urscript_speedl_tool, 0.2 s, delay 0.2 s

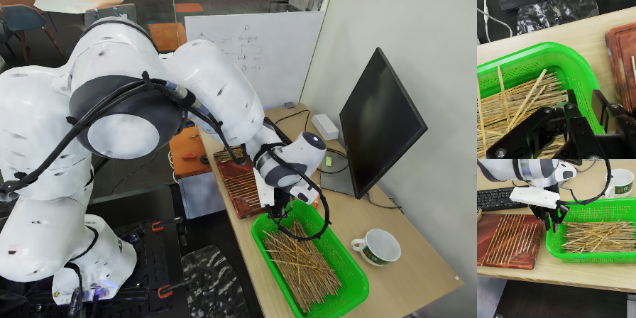R 155 719 407, -18 98 -5, -11 3 99, 24. Camera 875, 4 74 67, 100 -6 0

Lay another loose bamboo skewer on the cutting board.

speedl(in_tool([-0.039, -0.087, 0.000, -0.01, 0.07, 0.07]), a=5)
rq_move(186)
